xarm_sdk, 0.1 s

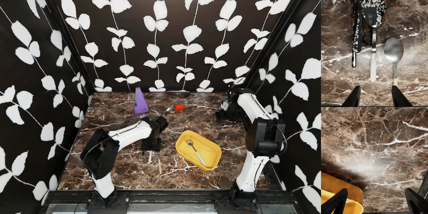R 380 -325 124, -1 0 -100, -2 -100 0, 92. L 232 108 71, -3 2 -100, -3 -100 -2, 48. Camera -117 60 877, 63 0 -77, 0 -100 1
right.set_servo_cartesian([380.1, -325.3, 123.9, 179.8, 0.8, -1.0])
right.set_gripper_position(850)
left.set_servo_cartesian([231.7, 107.8, 70.7, -178.9, 1.7, -1.8])
left.set_gripper_position(448)

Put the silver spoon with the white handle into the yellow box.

right.set_servo_cartesian([379.8, -325.2, 123.9, 179.8, 0.9, -1.0])
left.set_servo_cartesian([234.1, 109.8, 73.6, -180.2, -0.3, -3.3])
left.set_gripper_position(486)
